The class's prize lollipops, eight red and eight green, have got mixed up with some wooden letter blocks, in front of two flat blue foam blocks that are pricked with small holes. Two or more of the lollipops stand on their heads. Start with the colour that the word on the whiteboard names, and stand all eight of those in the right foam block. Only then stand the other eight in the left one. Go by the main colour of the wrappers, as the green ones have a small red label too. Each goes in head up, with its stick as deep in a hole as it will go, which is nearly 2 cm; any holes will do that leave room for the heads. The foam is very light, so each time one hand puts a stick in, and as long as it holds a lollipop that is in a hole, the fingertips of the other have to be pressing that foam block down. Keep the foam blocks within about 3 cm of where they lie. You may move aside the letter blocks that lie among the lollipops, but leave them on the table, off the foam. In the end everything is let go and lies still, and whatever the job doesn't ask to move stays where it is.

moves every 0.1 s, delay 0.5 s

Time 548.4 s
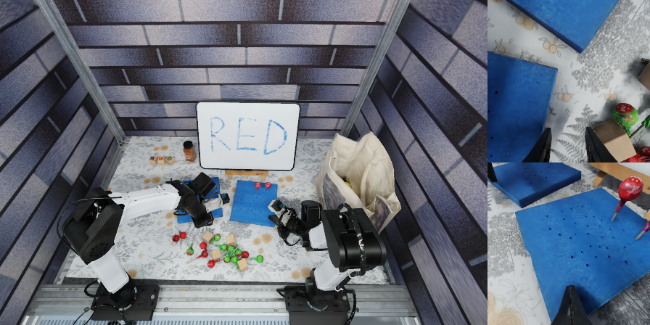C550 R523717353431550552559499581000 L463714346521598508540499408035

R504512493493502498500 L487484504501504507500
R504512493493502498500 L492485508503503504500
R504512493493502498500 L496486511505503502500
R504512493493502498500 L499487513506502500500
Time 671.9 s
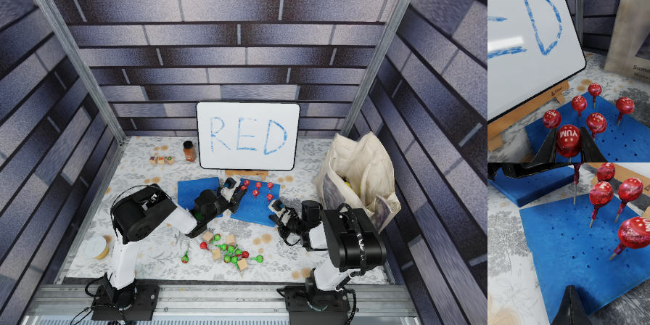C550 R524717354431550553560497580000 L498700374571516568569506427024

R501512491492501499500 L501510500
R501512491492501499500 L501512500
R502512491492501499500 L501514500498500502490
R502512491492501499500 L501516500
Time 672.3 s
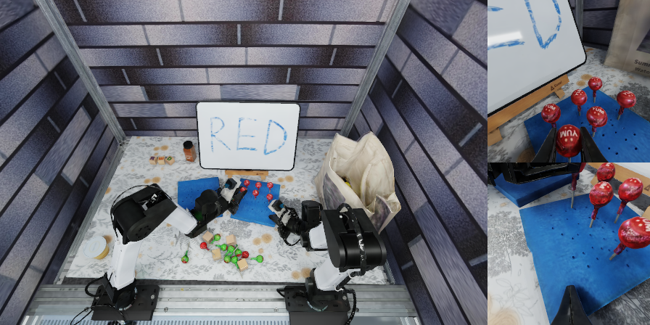C550 R524717354431550553560497580000 L498702374571519568568506427024

R501512491492501499500 L499516500497499501490
R501512491492501499500 L497515500495498499490
R502512491492501499500 L497510500496498498490
R502512492492501499500 L496508500495497497490
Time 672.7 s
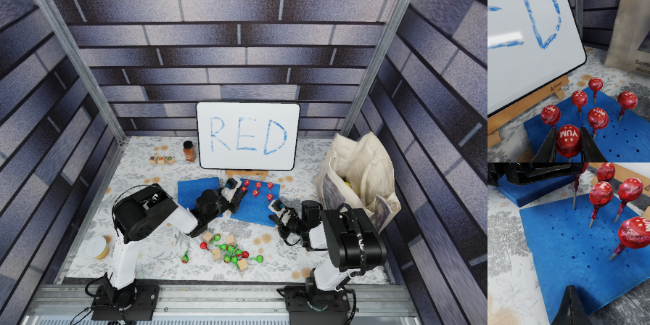C550 R524717354431550553560497580000 L499702375571519568568506427024

R502512491492501499500 L497507500496498498490
R501512491492501499500 L497506500496498499490
R502512491492501499500 L497505499497499499490
R502512491492501499500 L498505499497499499490
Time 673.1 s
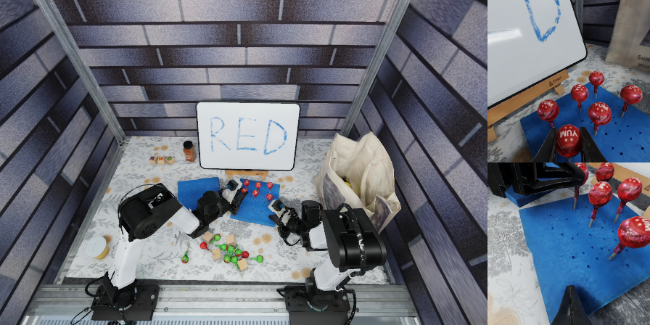C550 R524717354431550553560497580000 L499705375570520568569506427024

R501512491492501499500 L498505499
R501512491492501499500 L498505499
R502512491492501499500 L498505499
R502512491492501499500 L498505499
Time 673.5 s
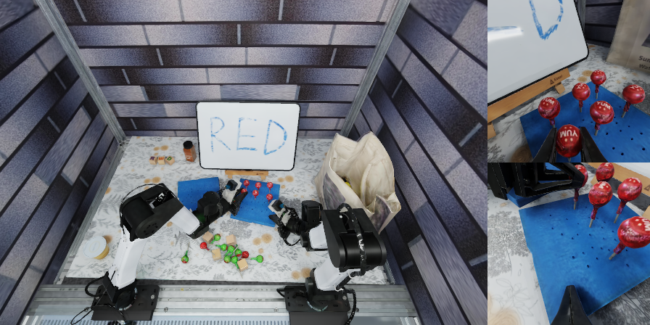C550 R524717354431550553560497580000 L499706375570520569569504428024

R502512491492501499500 L498505499
R502512491492501499500 L498505499
R502512491492501499500 L498505499
R501512491492501499500 L498505498
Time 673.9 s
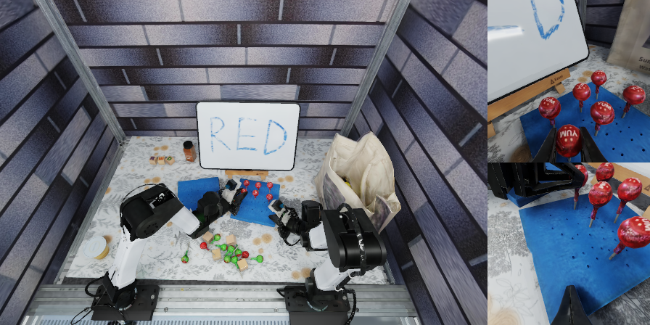C550 R524717354431550553560497580000 L499706375570519569570502429024

R501512491492501499500 L499505498
R502512491492501499500 L499505499499500502514
R502512491492501499500 L499504499499500502513
R502512491492501499500 L499504499499500502511
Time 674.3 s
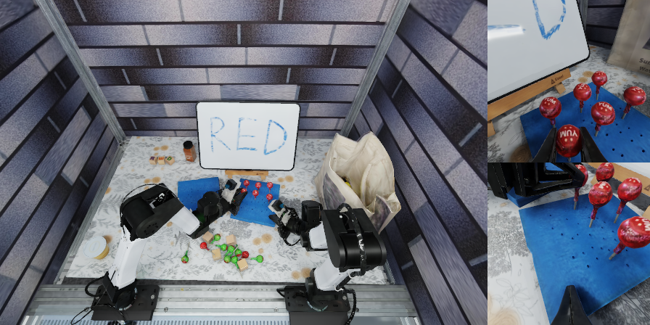C550 R524717354431550553560497580000 L498706375570519569570501429024

R502512491492501499500
R501512491492501499500 L501496501
R501512491492501499500 L501495501
R501512491492501499500 L498492498
R502512491492501499500 L495490495502500498500
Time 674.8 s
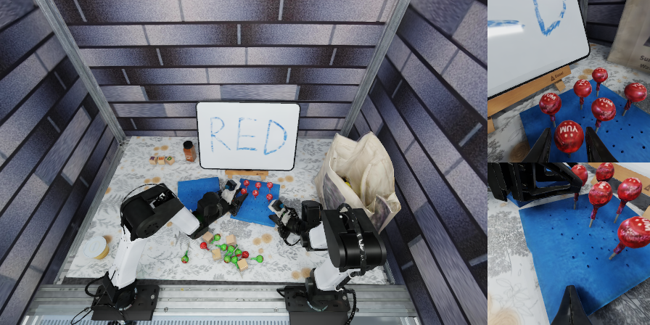C550 R524717354431550553560497580000 L498708375569521569570501429035

R502512492492501499500 L488482487501499498500
R502512491492501499500 L483470482501498496500
R501512491492501499500 L483459481498495494500
R501512491492501499500 L486456482494491493500
R502512492492501499500 L489469483487488494486
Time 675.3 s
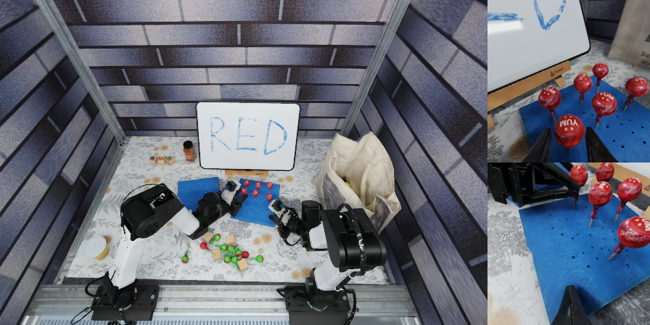C550 R524717354431550553560497580000 L497709374569523569570501429035

R502512491492501499500 L490485480482486496486
R502512491492501499500 L488498479477484498488
R501512491492501499500 L485504479475483500495
R501512491492501499500 L483505479475482500500
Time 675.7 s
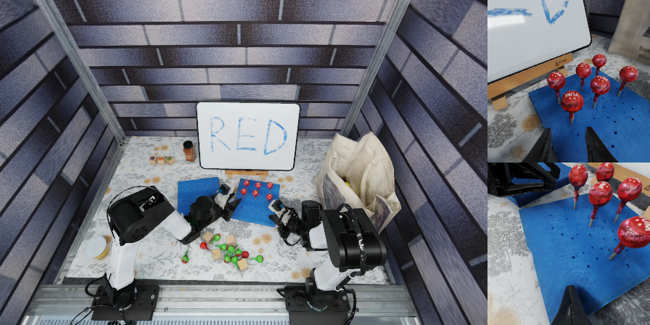C550 R524717354431550553560497580000 L491706369567526570572499431035

R502512491492501499500 L484502480475482500500
R502512491492501499500 L485499481476481499500
R502512491492501499500 L486496481476481498500
R501512491492501499500 L485496480477481498500
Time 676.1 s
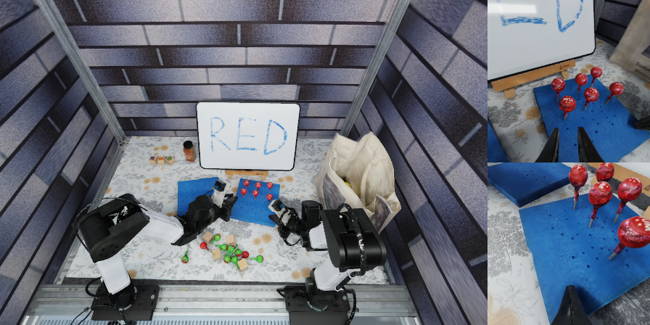C550 R524717354431550553560497580000 L488699364560534573580486441019

R502512491492501499500 L485497479476481499500
R502512491492501499500 L484498478477482499500
R501512491492501499500 L484497477477482499500
R501512491492501499500 L483497475477482499500
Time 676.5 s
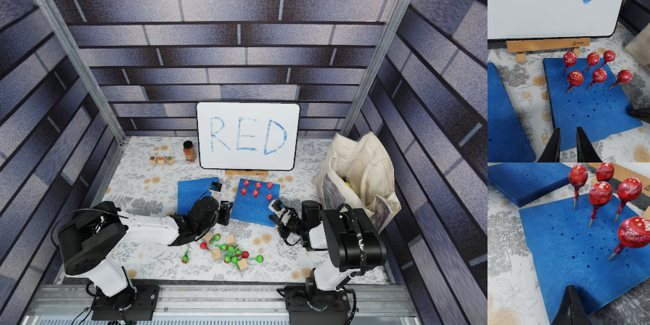C550 R524717354431550553560497580000 L484701357548553570588475459018

R502512491492501499500 L485496474477482499500
R502512491492501499500 L486495473476482498500
R502512491492501499500 L486496472476483498500
R502512491492501499500 L486497471476483498500
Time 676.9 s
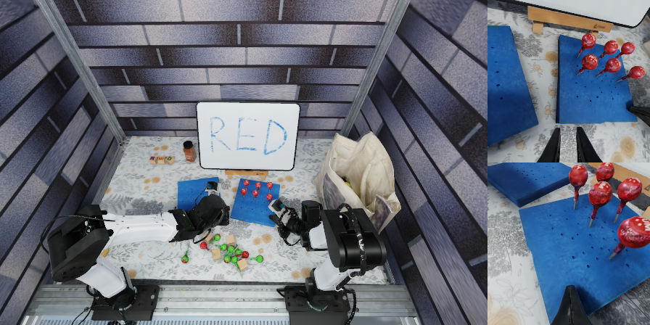C550 R524717354431550553560497580000 L481701352537568563593467482018

R501512491492501499500 L485498471476483499500
R502512491492501499500 L485498471475483499500
R502512492492501499500 L485499471475483499500
R502512491492501499500 L484502472475483499500
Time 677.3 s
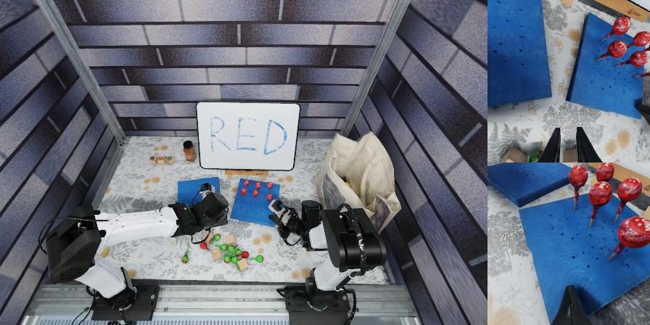C550 R524717354431550553560497580000 L477702347527581552594465506018

R501512491492501499500 L482504472474482500500
R502512491492501499500 L483505471474483500500
R502512491492501499500 L485504471474483500500
R502512491492501499500 L486503472475484500500
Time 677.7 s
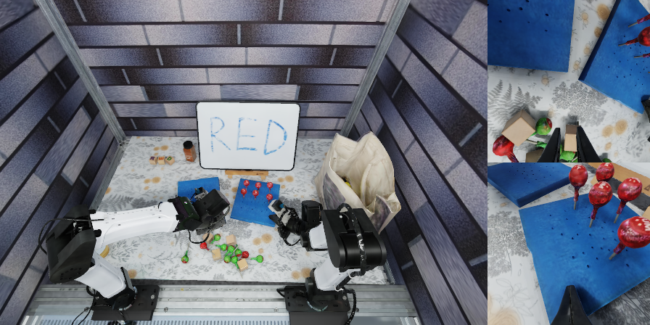C550 R524717354431550553560497580000 L474702340522591536590467527018

R501512491492501499500 L488501474476485501500
R502512491492501499500 L490500478480487501500
R502512491492501499500 L492499480483489501500
R501512491492501499500 L492498482486491500500
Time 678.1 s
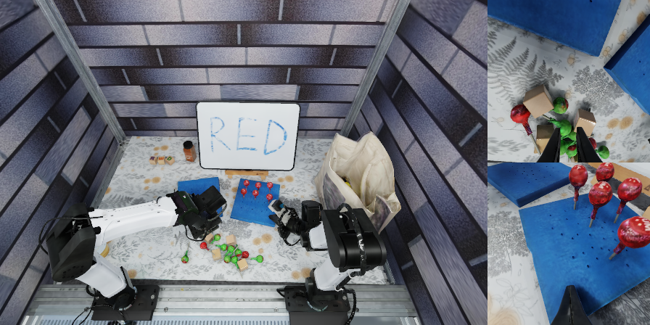C550 R524717354431550553560497580000 L470704334519597518584475549018

R502512491492501499500 L492498483487492501500
R502512491492501499500 L491499484487492501500
R502512491492501499500 L492499485489494502500
R501512492492501499500 L491500485489494502500
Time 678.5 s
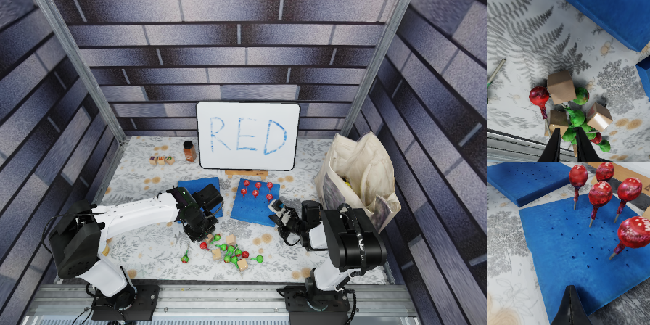C550 R524717354431550553560497580000 L467706329518598501576486563018

R501512491492501499500 L491501484489494503500
R502512491492501499500 L491501486491495503500
R502512491492501499500 L491501488492497503500
R502512491492501499500 L491501489494498503500
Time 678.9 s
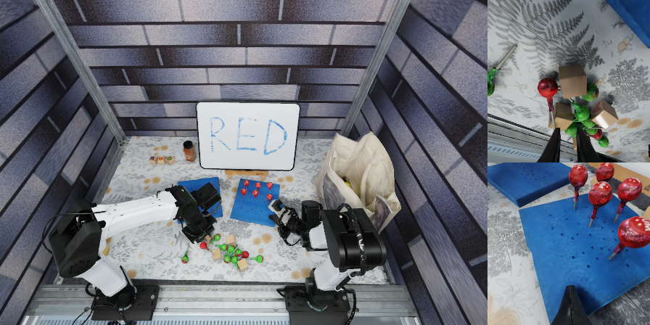C550 R524717354431550553560497580000 L466706326520598493571490570018

R501512491492501499500 L491501490494498504500
R501512491492501499500 L491501489495499504500
R502512491492501499500 L491501490495499504500
R502512491492501499500 L492500491496499503500
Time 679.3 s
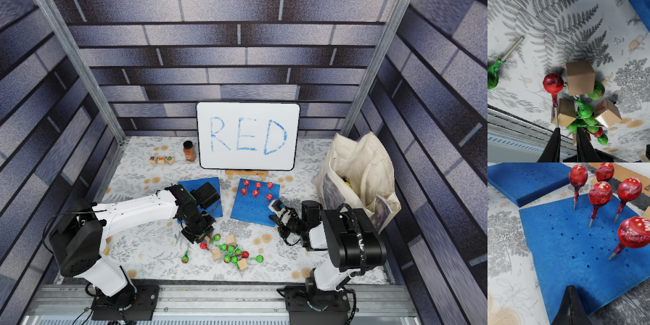C550 R524717354431550553560497580000 L466706325522597489568493573018

R502512491492501499500 L494500494497499502500
R501512491492501499500 L497500496
R501512491492501499500
R502512491492501499500
